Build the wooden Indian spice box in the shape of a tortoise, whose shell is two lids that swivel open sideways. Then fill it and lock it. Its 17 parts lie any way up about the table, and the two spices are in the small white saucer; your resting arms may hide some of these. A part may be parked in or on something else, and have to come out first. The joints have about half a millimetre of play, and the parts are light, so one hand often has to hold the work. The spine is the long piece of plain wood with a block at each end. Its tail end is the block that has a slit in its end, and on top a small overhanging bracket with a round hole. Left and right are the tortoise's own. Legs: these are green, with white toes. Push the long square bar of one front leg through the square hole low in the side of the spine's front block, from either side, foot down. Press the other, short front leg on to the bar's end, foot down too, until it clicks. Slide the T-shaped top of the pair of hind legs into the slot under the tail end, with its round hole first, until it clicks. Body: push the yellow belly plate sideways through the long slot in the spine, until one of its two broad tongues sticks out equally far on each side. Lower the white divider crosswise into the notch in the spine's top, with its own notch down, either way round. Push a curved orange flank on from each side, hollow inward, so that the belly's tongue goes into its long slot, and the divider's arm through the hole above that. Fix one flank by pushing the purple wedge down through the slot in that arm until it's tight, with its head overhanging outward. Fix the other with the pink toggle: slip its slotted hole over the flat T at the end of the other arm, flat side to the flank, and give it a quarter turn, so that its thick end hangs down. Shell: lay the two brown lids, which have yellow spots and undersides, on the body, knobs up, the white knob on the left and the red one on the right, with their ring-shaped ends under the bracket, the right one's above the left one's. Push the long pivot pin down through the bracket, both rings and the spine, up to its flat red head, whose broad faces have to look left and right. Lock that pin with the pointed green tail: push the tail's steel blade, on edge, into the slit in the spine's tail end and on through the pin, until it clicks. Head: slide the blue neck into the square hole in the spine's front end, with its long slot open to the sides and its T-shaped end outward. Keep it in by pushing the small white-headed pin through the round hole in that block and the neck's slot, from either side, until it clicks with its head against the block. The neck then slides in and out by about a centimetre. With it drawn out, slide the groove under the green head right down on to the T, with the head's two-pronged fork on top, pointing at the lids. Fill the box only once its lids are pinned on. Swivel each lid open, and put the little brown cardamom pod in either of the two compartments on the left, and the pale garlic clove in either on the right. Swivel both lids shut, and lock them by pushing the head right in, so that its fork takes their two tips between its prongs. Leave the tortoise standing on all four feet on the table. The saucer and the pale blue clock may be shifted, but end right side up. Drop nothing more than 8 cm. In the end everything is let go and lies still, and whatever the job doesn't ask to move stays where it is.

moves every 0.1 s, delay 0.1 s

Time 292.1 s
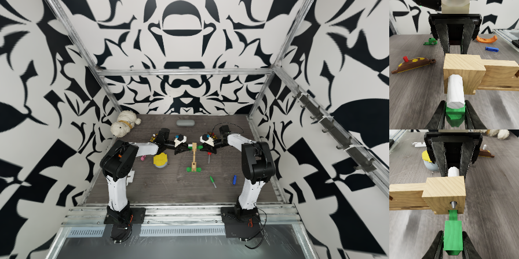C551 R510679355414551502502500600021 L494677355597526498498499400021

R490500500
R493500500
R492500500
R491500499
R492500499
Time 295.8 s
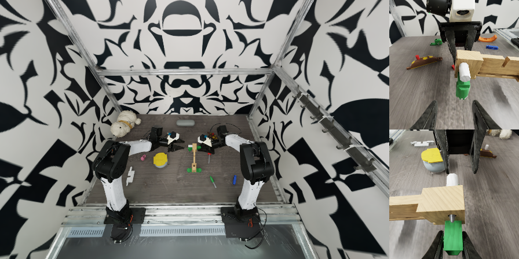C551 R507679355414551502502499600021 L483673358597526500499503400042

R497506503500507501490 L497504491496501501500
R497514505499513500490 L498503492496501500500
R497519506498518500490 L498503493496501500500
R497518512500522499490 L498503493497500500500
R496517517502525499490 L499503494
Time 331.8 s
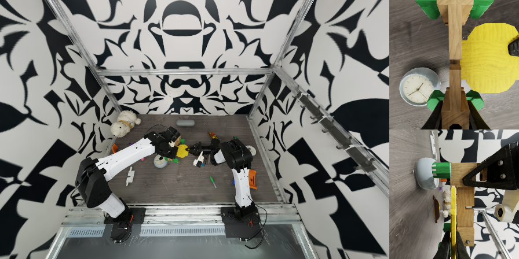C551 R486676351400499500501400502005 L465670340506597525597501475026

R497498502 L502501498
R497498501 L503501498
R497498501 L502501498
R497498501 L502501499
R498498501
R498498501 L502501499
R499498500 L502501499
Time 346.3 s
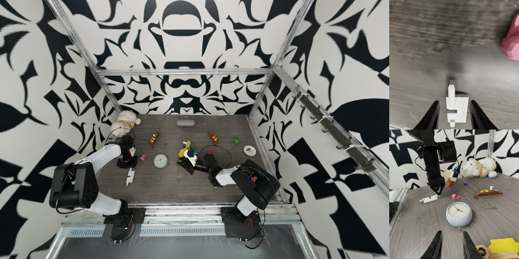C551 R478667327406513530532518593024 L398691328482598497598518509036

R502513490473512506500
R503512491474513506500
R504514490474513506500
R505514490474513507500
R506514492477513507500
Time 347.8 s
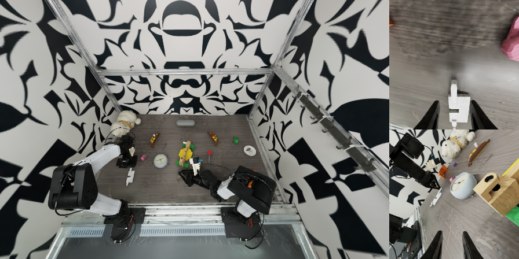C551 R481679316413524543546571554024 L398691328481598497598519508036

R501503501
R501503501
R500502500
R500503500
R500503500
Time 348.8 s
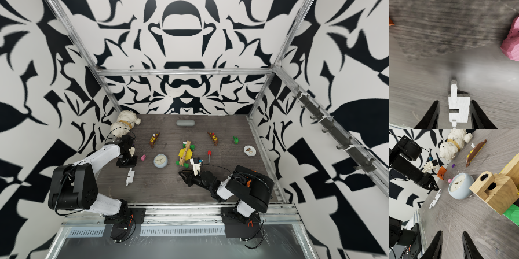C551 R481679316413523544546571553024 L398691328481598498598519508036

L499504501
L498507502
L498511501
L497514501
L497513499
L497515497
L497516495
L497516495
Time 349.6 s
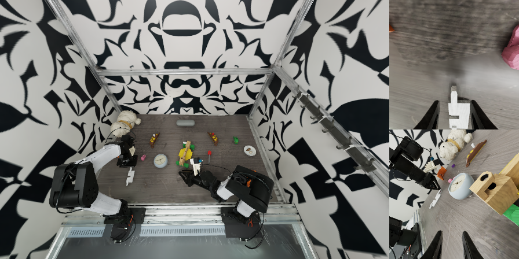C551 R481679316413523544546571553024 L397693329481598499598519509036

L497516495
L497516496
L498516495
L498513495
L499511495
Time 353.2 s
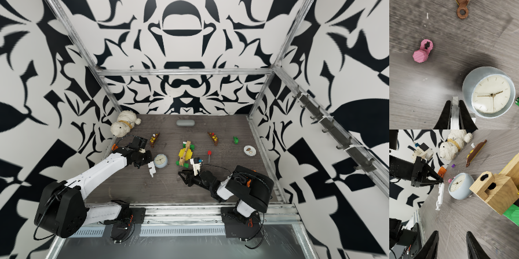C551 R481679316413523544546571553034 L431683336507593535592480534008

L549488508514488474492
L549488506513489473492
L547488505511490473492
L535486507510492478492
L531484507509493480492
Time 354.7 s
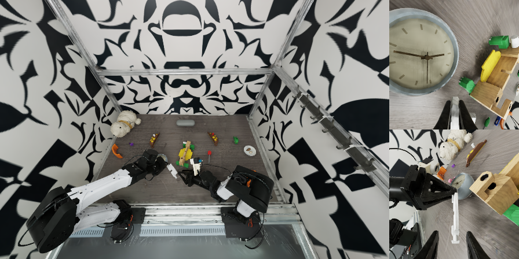C551 R481679316413523544546571553034 L457685330540578548566439544008

L512486503505499491492
L510485505505500493492
L508485506505500494492
L507485506505500495492
L507485506505500495492
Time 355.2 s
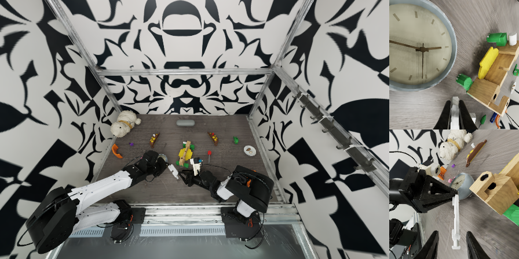C551 R481679316413523544546571553034 L459685330543576549563436544008

L506485506505500495492
L506487505504500496492
L504491503503500497492
L503495502
L501497502
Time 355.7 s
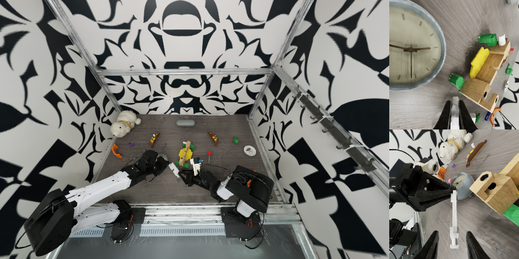C551 R481679316413523544546571553034 L460682331546573552561432542008

L501498501
hold
hold
R498503502499500501500
R496506504499500503500
R491505506499499503500
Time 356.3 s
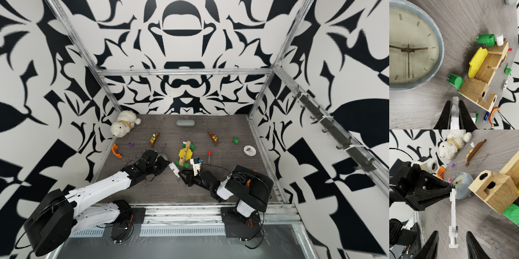C551 R481682316414526544547571552034 L460682331546572552560432542008

R486497506500499505500
R487487506502499506500
R488487506502500506500
R490492505501500504500
R490495505500500503500
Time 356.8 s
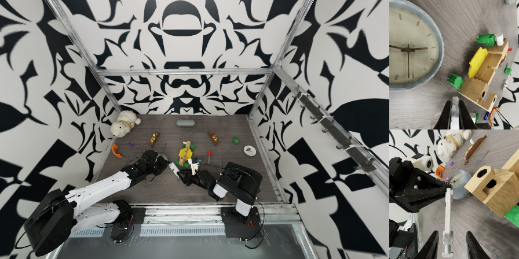C551 R478683318413524543546572552034 L460682331546572552560432542008

R489495506500500503500
R489495505
R489497505
R492497503
R494498501
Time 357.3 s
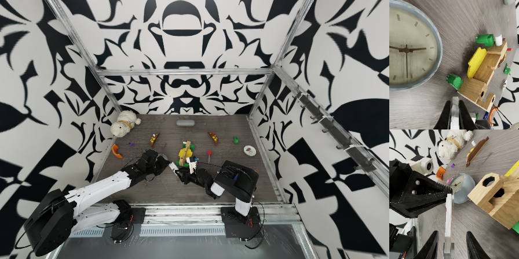C551 R475683320413523544545572553034 L461681331546572552560432541008

R496498500
R496497500
R496497500
R496496500
R497497500
R498498500
hold
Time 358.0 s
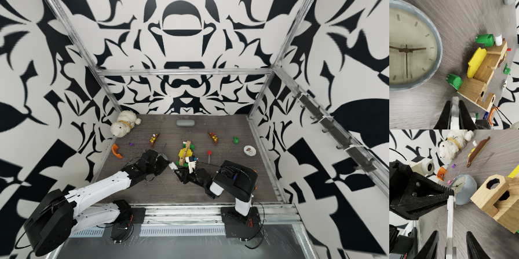C551 R474682320413522543544573552034 L461681331546572552560432541008

R499500500500500500465
R500500500500500500465
R500500500500500500486
R501501500500501500495
R501501500500501500495
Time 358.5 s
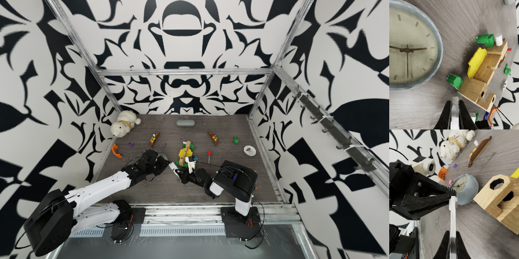C551 R473682319412522543544573553005 L460681331546572552560432542008

R501501501500501500495
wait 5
L500500501500500500522
L500500500500500500522
L500500501500500500517
hold
hold
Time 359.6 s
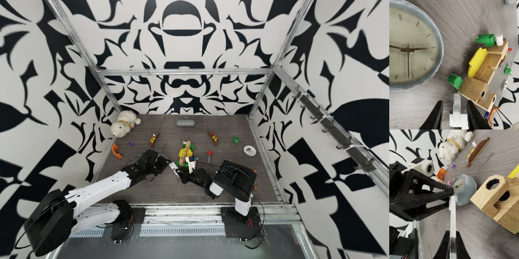C551 R474682320413522544545573552005 L460681331546572552560432542028

hold
L494492494
L489484489
L485478483
L483479480
L485492484497500503500
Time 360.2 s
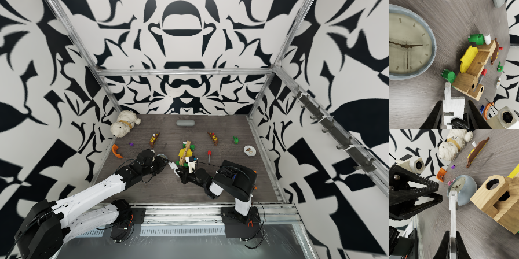C551 R474682320413522544545573552005 L459672328549568555558428538028

L488504488495500504500
R500486501 L491508489497502508500
R499473502 L492503489500503510500
R497466510505498495495 L497502493505506513500
R494466518509496490495 L501502498510508516500
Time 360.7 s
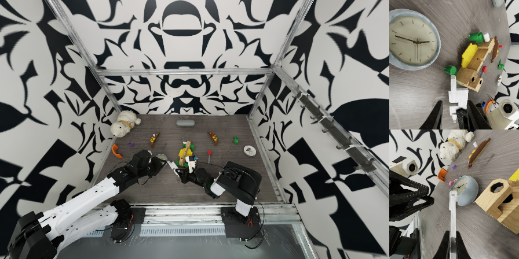C551 R474678320413521544544573552005 L457671325547570553561431538028

R494481525512494483495 L503506501513509519500
R497495525512492478495 L504508504514508521500
R500502522512490476495 L506507508516508521500
R502500521513488476495 L507506510517507521500
R504493520514487478495 L508504511519507520524
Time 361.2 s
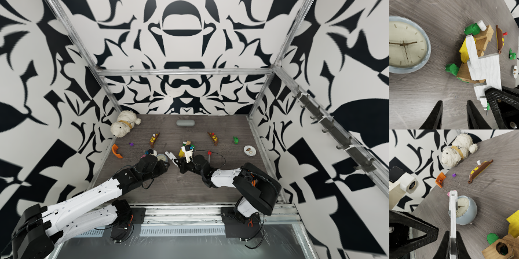C551 R472669333415530542552554566005 L462673324540571557580442516028

R506488520515486480495 L509502512519507520524
R509486519515484481495 L510502513520507520513
R511484518515483482495 L510503513520506520500
R514482517515482483495 L512504512520506520500
R516481514515481483495 L513504512520506519500
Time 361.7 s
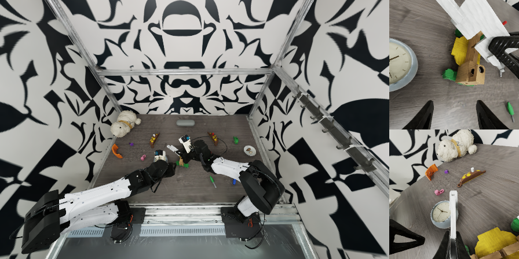C551 R476664344417541537550529581005 L468676325533567567592461494052

R520480512514480484495 L513505511520506519500
R522479509514480485495 L514505510520506519500
R525484506513479487495 L513506509520505519500
R523491502511480489495 L511506507519504517500
R518497497508482491495 L507503507516502514500
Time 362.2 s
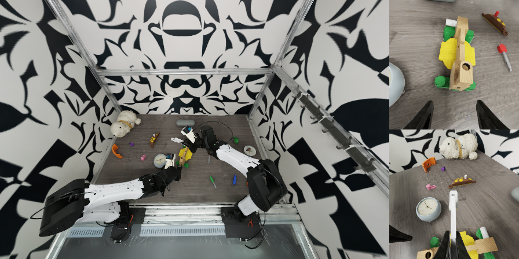C551 R485655354417547531537505593005 L476680326528559576596485477052

R509507493503486494495 L503501508513500510500
R503513491500490496495 L500502509510499508500
R500515491499493498495 L499503508507499507500
R501513493499496499495 L499504506506499506500
R501513494498497499495 L499504505505499505500
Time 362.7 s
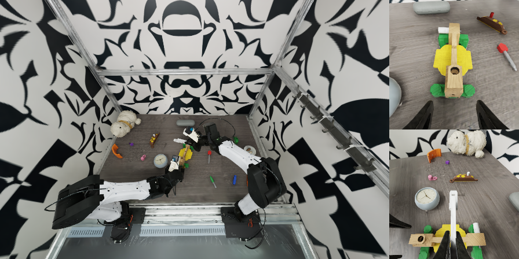C551 R487658353417550525528499596005 L479681328526553581596495473052

R501512496 L499504505505499505500
R500510498 L499505504504499505500
R500511497 L498505504504499505500
R500508497 L498504503503499505500
R500505497 L497503502503498504500
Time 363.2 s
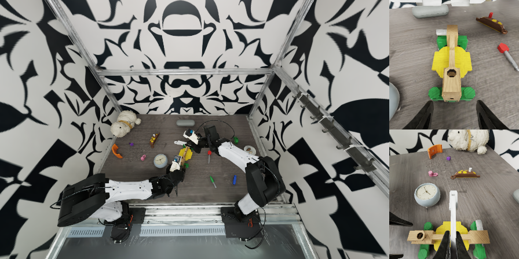C551 R488662352417551524527499596005 L480682329525552582596498472052

R500502498 L496503502502498503500
R500501498 L496503502502498503500
R500502497 L495504502501498503500
R500502498 L496504501501498503500
R500502498 L496503501
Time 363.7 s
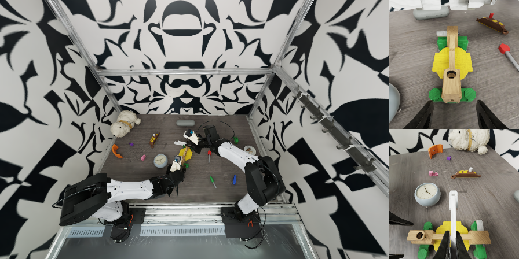C551 R488662352417550523527499596005 L480682329524551583596500473052

R501501498 L497502500
hold
hold
hold
hold
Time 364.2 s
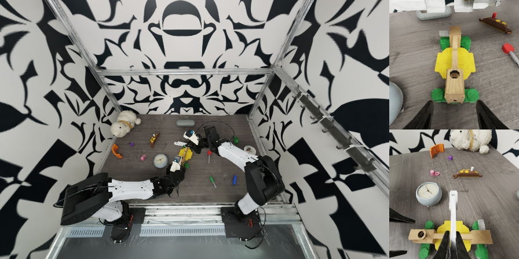C551 R488662352417550522526500597005 L479682329522550583596501474052

hold
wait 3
L500503503
L500505507500501499500
L501507509
L502508510
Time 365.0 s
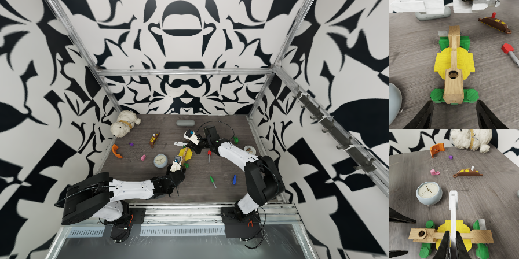C551 R488663352417551522526501597005 L479683330523550584596501473052

L503508510
L504508511
L505506511
L506505512
L507501509
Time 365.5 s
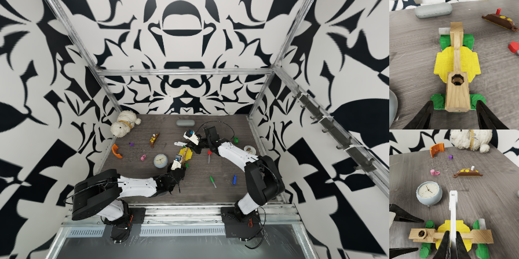C551 R488663352417551522526501597005 L479687333521551583596503474052

L507498507500502497500
L507495505500502497500
L506495504500501497500
L506496504
L506496504
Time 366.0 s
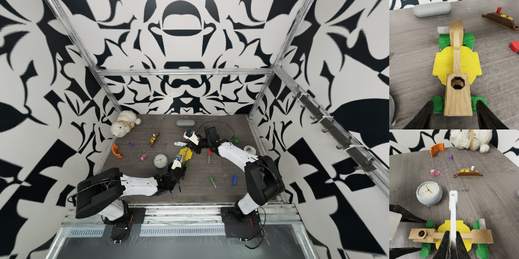C551 R488663352417551522526501597005 L479687334522551583596502473052

L504497504
L502499502
L501501500499500500460
L501501500499500500460
L500501500500500500466
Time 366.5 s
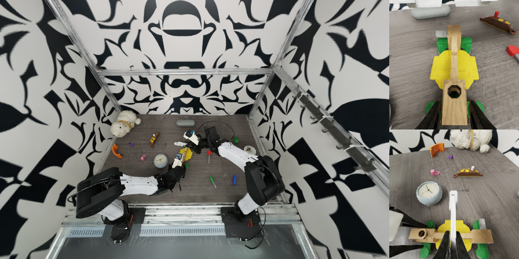C551 R488663352417551522526501597005 L481686335524550583596500473030

L500501499500500500475
L499501499500500500475
L499501499500500500475
R501510500
R502519500
R502526499500501501495
R502531498
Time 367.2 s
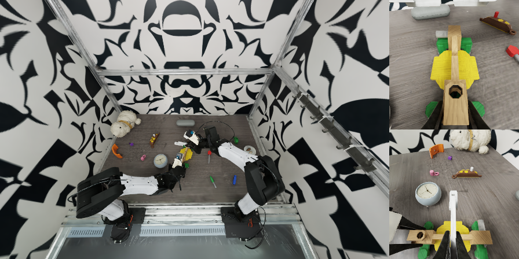C551 R488663352416550523526499597005 L481686335524550583596500473026

R501530499
R500527500
R501527500
R501526498
R501527498497501499495
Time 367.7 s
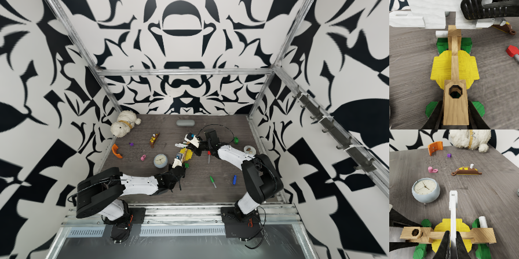C551 R488668352416548524527497596005 L481686335524550583596500473026

R501527497497500499495
R501527497496501499495
R501524497496500498495
R501521497496500498495
R501519497496500498495
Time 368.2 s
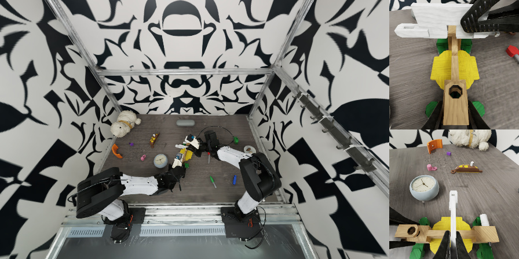C551 R489671352416548525527497596005 L481686335524550583596500473026

R501518497496501499495
R501518497496501499495
R501519497496500498495
R501517497496500498495
R501511498497500499495
R501504498
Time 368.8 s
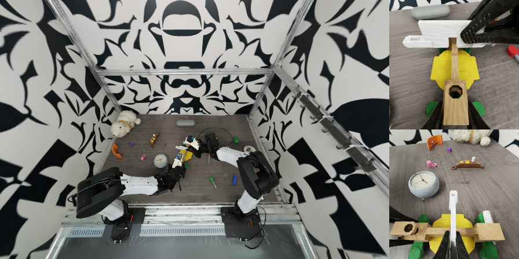C551 R489676351416550523527499596005 L481686335524550583596500473026

hold
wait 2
R500501500
R501503500
R501505500
R501506500499500500495
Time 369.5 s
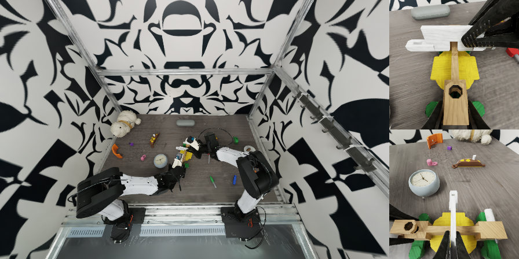C551 R489676351417550523527500596005 L481686335524550583596500473026

R501504500
hold
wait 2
R501502500
R501503500
R500504500
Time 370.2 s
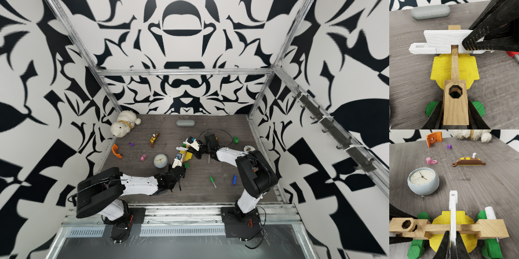C551 R489678351417550523527500596005 L481686335524550583596500473026

R500504499
R499503499
R499503499
R499503500
R499504500499500501495
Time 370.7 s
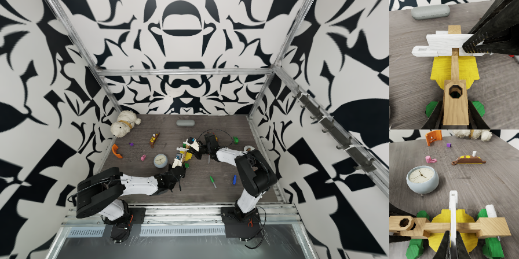C551 R489679351417550523527500596005 L481686335524550583596500473026

R500503499
R500502499
hold
hold
R500503499
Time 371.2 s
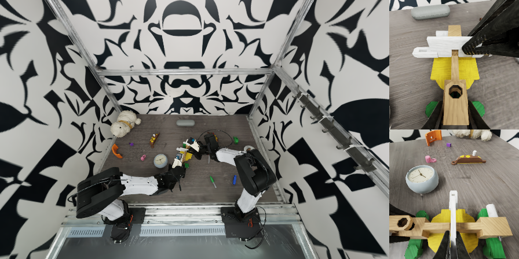C551 R489680351417550523527501596005 L481686335524550583596500473026

R499505499
R499507498
R498507498
R498505498
R498503498
R498502498
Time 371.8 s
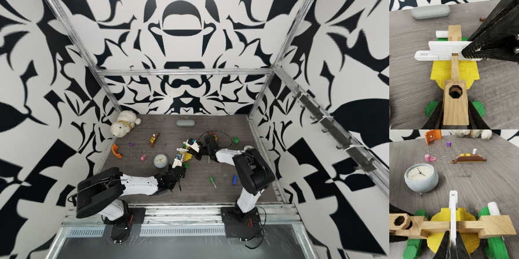C551 R489682351416550523528501596005 L481686335524550583596500473026

R498501498
R499501498
hold
R499502499
R499503499
R500504500
R500505500
R500505500
R500505500500499499495
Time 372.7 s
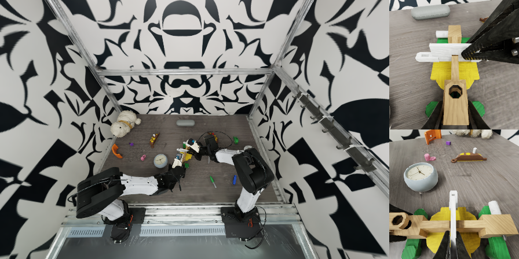C551 R489683351416549523528501596005 L481686335524550583596500473026

R500505500
R500505500
R500504500
R500502500
hold
